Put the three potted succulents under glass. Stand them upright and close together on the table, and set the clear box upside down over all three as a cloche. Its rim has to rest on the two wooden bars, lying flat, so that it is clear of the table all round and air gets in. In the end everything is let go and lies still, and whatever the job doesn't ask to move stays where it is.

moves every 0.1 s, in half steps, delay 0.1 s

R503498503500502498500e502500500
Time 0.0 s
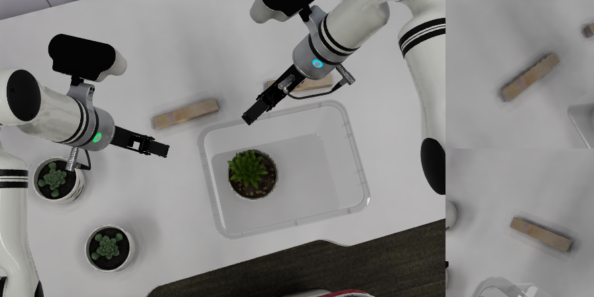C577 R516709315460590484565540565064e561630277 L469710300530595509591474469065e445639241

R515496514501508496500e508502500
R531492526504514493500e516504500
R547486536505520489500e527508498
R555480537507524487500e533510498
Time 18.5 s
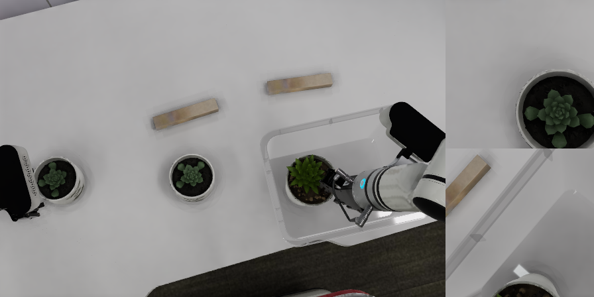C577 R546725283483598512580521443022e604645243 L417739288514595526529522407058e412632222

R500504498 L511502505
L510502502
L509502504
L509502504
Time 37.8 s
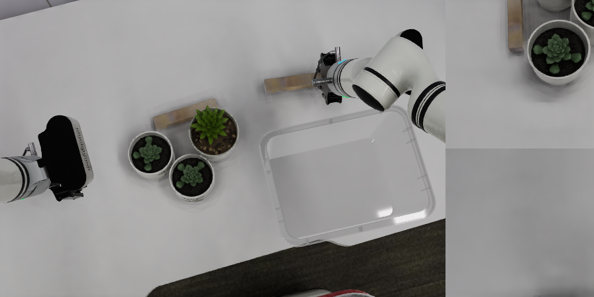C577 R547740339495594535512535407024e578633275 L439725294514595527529522407058e411627225

R505494503
R506500501
hold
hold
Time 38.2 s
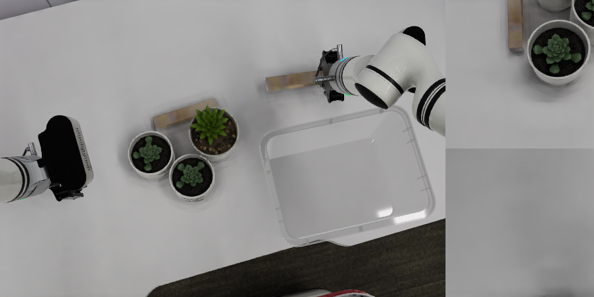C577 R548740339495593535513536407024e580632276 L439725294514595527529522407058e411627225

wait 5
R496496499e504498501
R490480498500502502490e511492505
R480460497499502504490e521482509
R480440499497500503490e528474513
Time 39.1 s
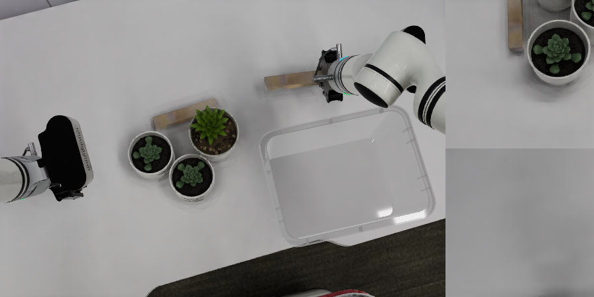C577 R547737339495594534511535407024e581631276 L439725294514595527529522407058e411627225

R482424498497498503490e533468516
R484410496e537460517
R492404492e540458515
R500404490503496497490e538456513
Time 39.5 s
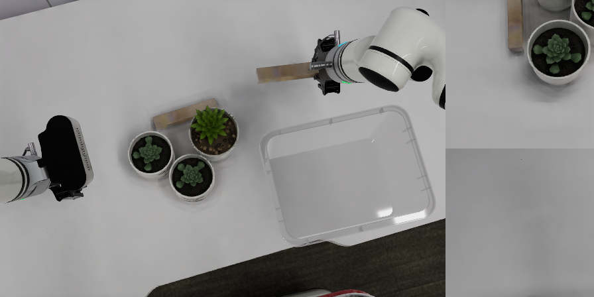C577 R542722337492594532511533406024e588625279 L439725294514595527529522407058e411627225

R507410489505496495490e535458510
R511420490505496495490e529464507
R512436493505496495490e523472505
R512462494e514482503
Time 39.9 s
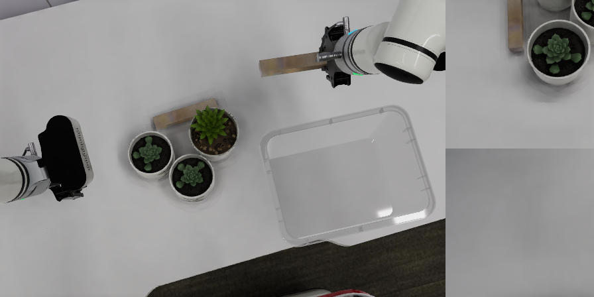C577 R543704334494594535514535408024e594617281 L439725294514595527529522407058e411627225

R504484499e506492501
R500496500
hold
hold
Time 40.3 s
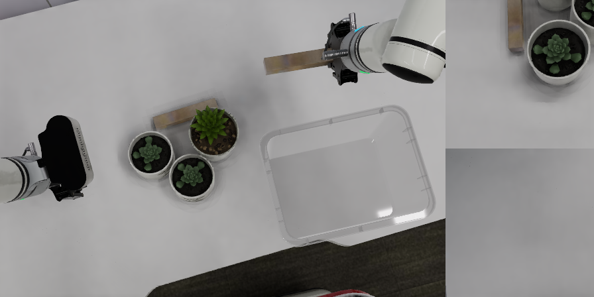C577 R544702334495593535515536408024e594616281 L439725294514595527529522407058e411627225

hold
R487502487e491504502
R454512452496496499490e472514506
R415520408492490498490e445524508
R382518372492486498490e420532508
R374512352495484497490e403536504
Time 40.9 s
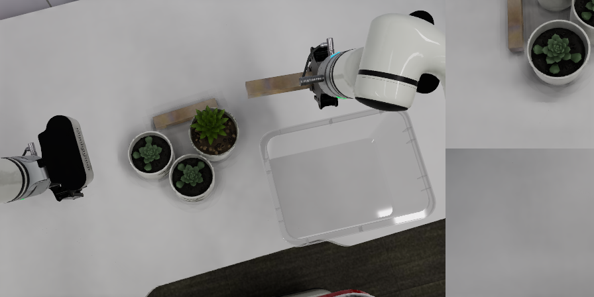C577 R531705318495595532517532407024e586619282 L439725294514595527529522407058e411627225

R378500346498482500490e394536496
R393488352503482503490e396532488
R415482371507484504490e408526483
R435482399507486506490e424520480
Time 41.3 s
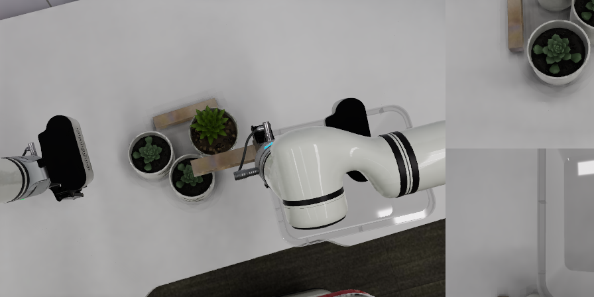C577 R512703290492594533525534409024e569625281 L439725294514595527529522407058e411627225

R460486435503490505490e452512485
R482494471e479504493
R495498495
hold
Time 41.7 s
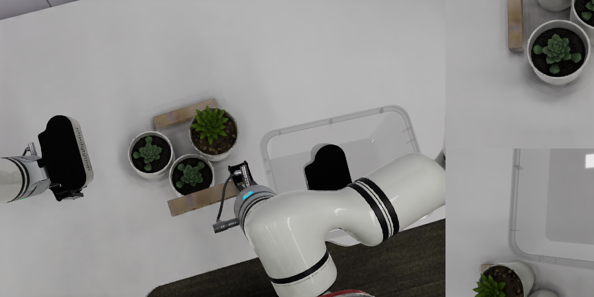C577 R507702282489594534528535411024e562627279 L439725294514595527529522407058e411627225

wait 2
R498512500e497504497
R494542499498504500490e496514491
R491578496496506499490e496524483
R493604494496506501490e496534474
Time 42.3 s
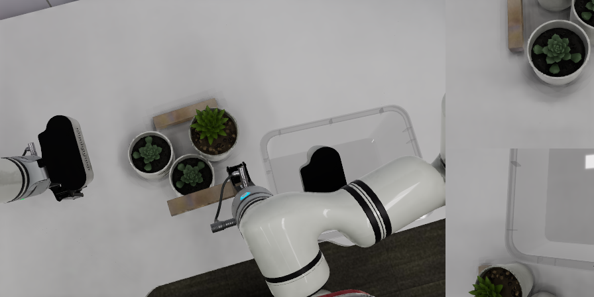C577 R506710283491594534527535410024e561629277 L439725294514595527529522407058e411627225

R495618495e497538470
R501618496500500500490e495538468
R501606496502498500490e493534468
R501582494501496502490e494528472
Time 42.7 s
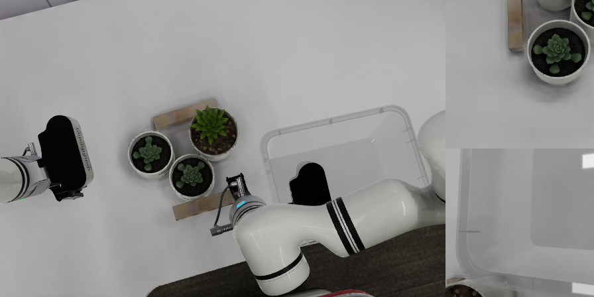C577 R507733283491594534527535410024e560635272 L439725294514595527529522407058e411627225

R499550494e498516483
R499520496e500508492
R497506497
hold
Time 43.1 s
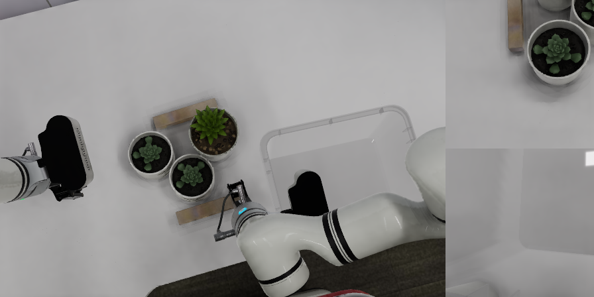C577 R507739282490593534527536411024e560638269 L439725294514595527529522407058e411627225

hold
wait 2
R500510502
R499520506
R499524506
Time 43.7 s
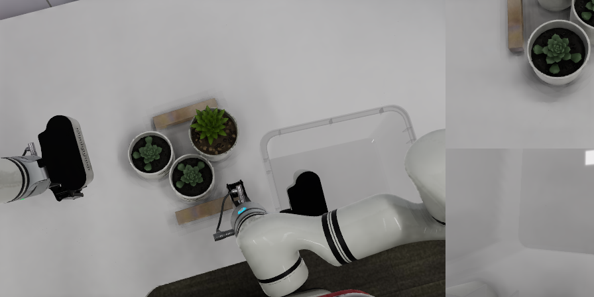C577 R506740283489593534527536411024e560638269 L439725294514595527529522407058e411627225

R498524501e505522477
R498518500e510524476
R503516495
R501506496500500500514
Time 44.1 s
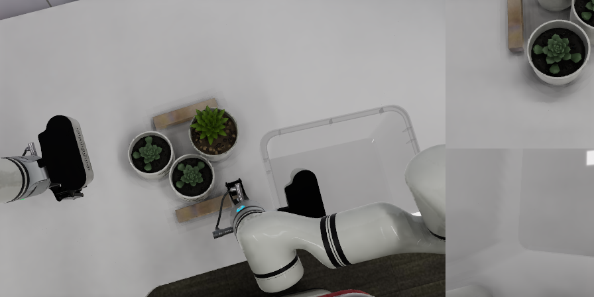C577 R506745284489593534527536411024e560641265 L439725294514595527529522407058e411627225

R500498498500498500510
R501494496500498500512
R505494497e510508492
R505486495e512508493
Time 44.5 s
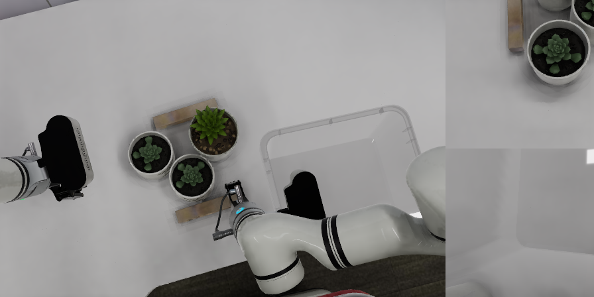C577 R506744283489593534528536411036e561642265 L439725294514595527529522407058e411627225

R507480489
R504476491500500500508
R507474496500502500508
R505472497500502500506
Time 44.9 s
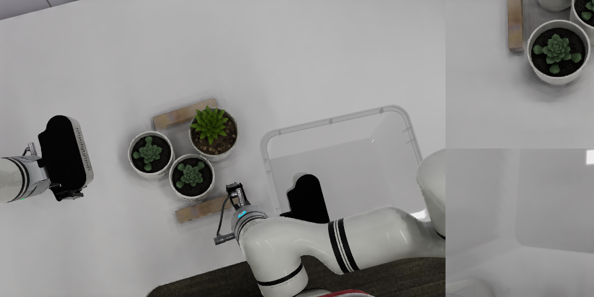C577 R506739281489593534528536411043e563642265 L439725294514595527529522407058e411627225

R505474497
R502472499
R504472501
R502482500
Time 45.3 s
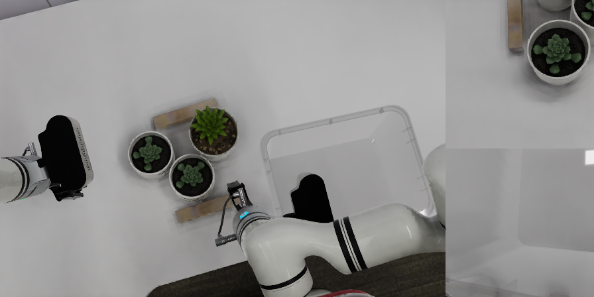C577 R507734280489593534528536411044e564641267 L439725294514595527529522407058e411627225

R503494503
hold
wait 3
R498488501e497496505
R495458505498506500500e492482517
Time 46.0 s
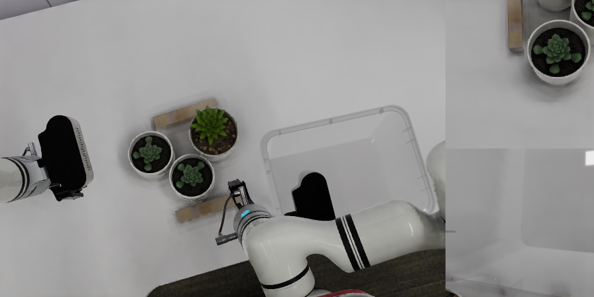C577 R507733281489593534527536411044e564640268 L439725294514595527529522407058e411627225

R492416508496510499500e486466534
R490380508496508501500e483448545
R495358505e480436551
R503352503502496499500e477430546
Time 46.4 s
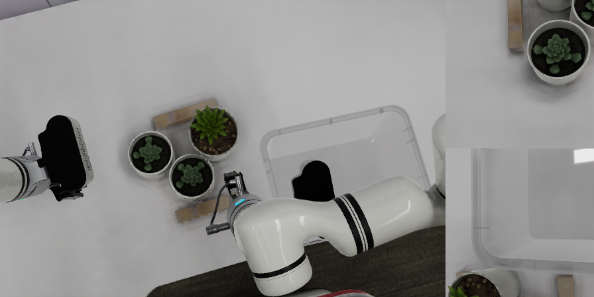C577 R505714281490595531521532408044e562633274 L439725294514595527529522407058e411627225

R512362501507490497500e476432540
R516388502511488496500e481444528
R513428505509490496500e486462517
R507470504504494499500e496484507
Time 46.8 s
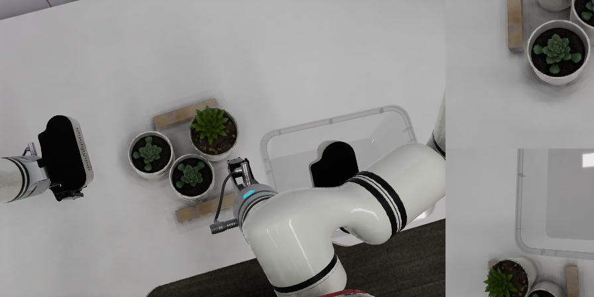C577 R507688281489593534527536411044e558622281 L439725294514595527529522407058e411627225

R503494503
hold
hold
hold
